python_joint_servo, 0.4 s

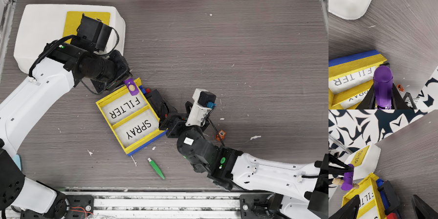R joints 64 84 29 31 41 52, 255 -29 131, 89 33 -31, 11 -83 -55, 78. L joints -24 95 77 -50 15 -56, 332 109 145, 23 -39 -89, 44 -78 45, 24. Camera -8 -7 851, 33 1 -94, 0 -100 -2
right.servo_j([1.108, 1.474, 0.499, 0.544, 0.707, 0.900])
right.gripper.move(0.078)
left.servo_j([-0.415, 1.657, 1.347, -0.874, 0.264, -0.979])
left.gripper.move(0.024)

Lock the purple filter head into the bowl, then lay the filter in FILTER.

right.servo_j([1.245, 1.176, 0.338, -0.019, 0.892, 0.909])
left.servo_j([-0.625, 1.786, 1.578, -1.258, -0.280, -0.446])
left.gripper.move(0.000)
